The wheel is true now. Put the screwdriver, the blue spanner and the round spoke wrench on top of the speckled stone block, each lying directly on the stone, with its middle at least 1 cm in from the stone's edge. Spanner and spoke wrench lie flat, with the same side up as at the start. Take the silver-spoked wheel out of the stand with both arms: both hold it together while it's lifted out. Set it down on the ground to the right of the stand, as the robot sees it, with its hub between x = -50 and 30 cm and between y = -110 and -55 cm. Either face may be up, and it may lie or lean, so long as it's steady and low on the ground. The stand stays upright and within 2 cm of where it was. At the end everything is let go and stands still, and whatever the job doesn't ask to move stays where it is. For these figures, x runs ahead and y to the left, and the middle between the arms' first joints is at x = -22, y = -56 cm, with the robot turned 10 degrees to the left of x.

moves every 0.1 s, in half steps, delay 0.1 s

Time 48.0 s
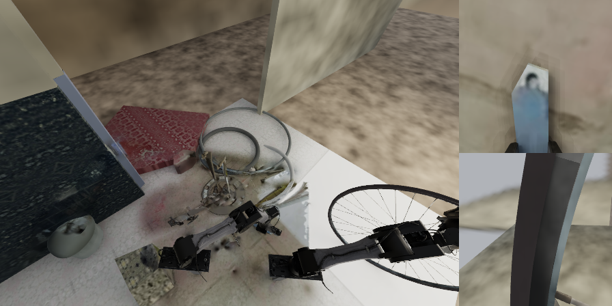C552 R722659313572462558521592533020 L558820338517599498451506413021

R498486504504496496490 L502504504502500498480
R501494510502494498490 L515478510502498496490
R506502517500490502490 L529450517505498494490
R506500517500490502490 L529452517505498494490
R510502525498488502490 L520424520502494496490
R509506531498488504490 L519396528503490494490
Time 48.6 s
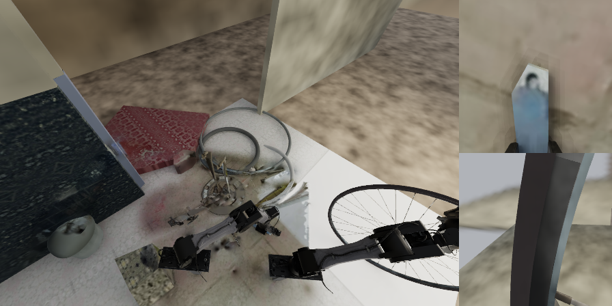C552 R722659313571462559521592534020 L557819337515599497451505413021

R510506537495486506490 L519370536503486494490
R509508535495486506490 L542380548507486487490
R510508539493484507490 L537382552508482485490
R514510542491484507490 L509390547505478490490
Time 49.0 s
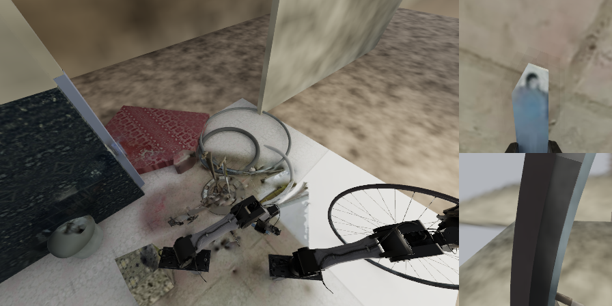C552 R723659315570462561521592534020 L554809336512599495453501412021

R516512544491484509490 L480390540500474496490
R515514550489482509490 L475388546502470496490
R515514554489482509490 L477384548503468494490
R515514556487482511490 L479384546503468494490
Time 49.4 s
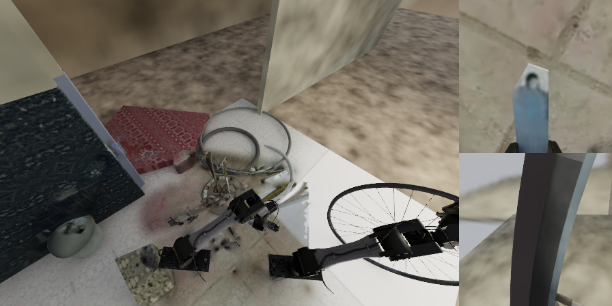C552 R724659319567463565519592533020 L547798336509599493461497408021

R512516557487482511490 L476388542505468494490
R512518557487480511490 L468390537503468494490
R512518557487480511490 L463394533502468496490
R510518557487480511490 L461396532502468496490
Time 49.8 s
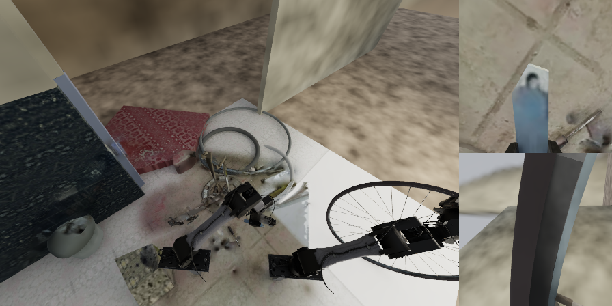C552 R725660326563467570515594531020 L539786337507599492473495404021

R507520557487480511490 L459398530502470496490
R507520557485480511490 L455398526502470498490
R502522559485480511490 L452400521502470498490
R500522558485480511490 L446402517502468498490
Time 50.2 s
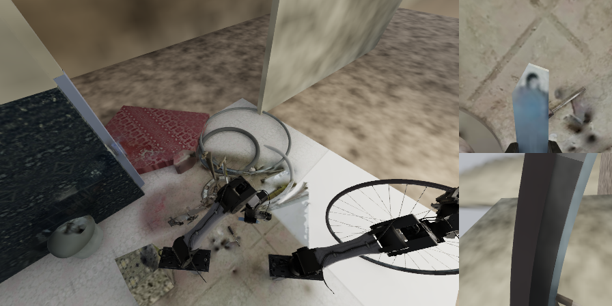C552 R726662332559470575512595529020 L531775338507599493485494401021

R499522556485480511490 L440404514500468500490
R499522556485480511490 L436408514500468500490
R497524556485478511490 L434410514500468502490
R495524554485480511490 L433412510500468502490
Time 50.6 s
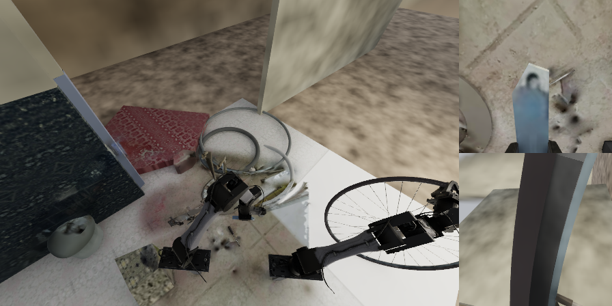C552 R726663339554474580509596526020 L522764338506600492498493400021

R493524554485480509490 L431414507500468502490
R491524553485480509490 L427414505500468502490
R489526553485478509490 L423416505500468502490
R487526553485478509490 L421420504500468502490
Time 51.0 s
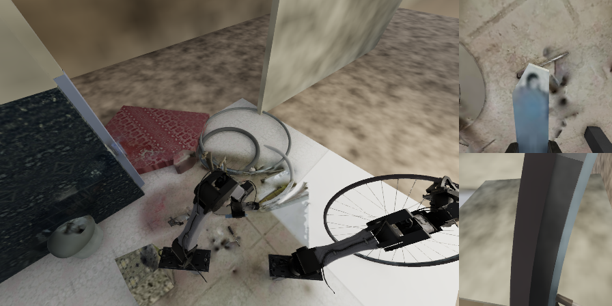C552 R725665346550477584506597523020 L511753338506600492511492401021

R485526553485478509490 L419422504500466502490
R483526553485480509490 L417426502500466502490
R481528550483480508490 L416428500500466502490
R481528550483480508490 L414432498500466502490
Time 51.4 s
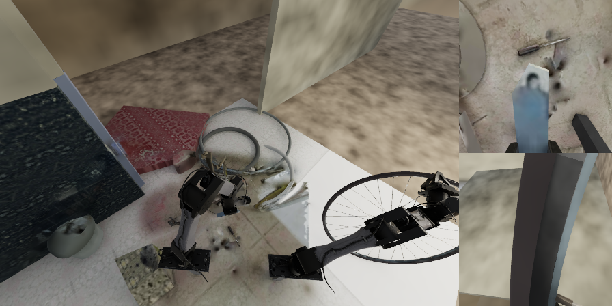C552 R723667352545481587504598520020 L500744339507600493526491404021

R481528548485480509490 L412434495500466502490
R479528546485478509490 L410438493498466504490
R477528546485478509490 L408442493498466504490
R476528544485478509490 L406446491498466504490
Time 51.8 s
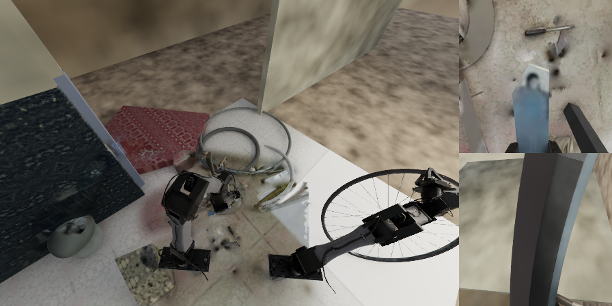C552 R721669358541484590503599516020 L489737339507600493539491408021

R473530546485478509490 L403452485498464504490
R471530545483478506490 L401456480498466504490
R472530543483478506490 L403458481500466504490
R470530543483478506490 L402464478500468504490
